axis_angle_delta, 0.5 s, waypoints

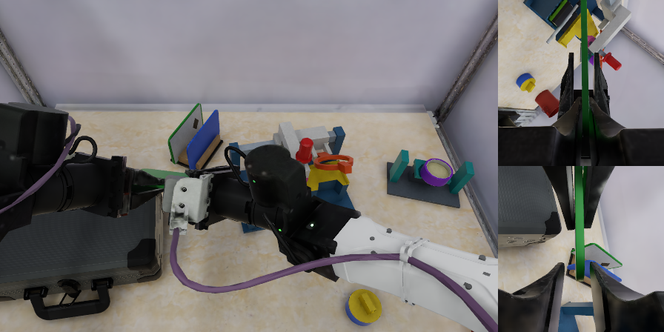R 338 92 242, 42 88 -23, 70 -15 69, 24. L 306 132 283, 57 -46 -68, 72 -13 68, 4. Camera 8 5 719, 61 -2 -79, -1 -100 2

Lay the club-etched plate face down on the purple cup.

right position: -3.6 -7.7 0.9; rotation: -0.05 0.99 -0.13 12.8; gripper: 2.6
left position: -1.5 -2.0 -0.7; rotation: 0.79 -0.37 -0.49 23.0; gripper: 0.0
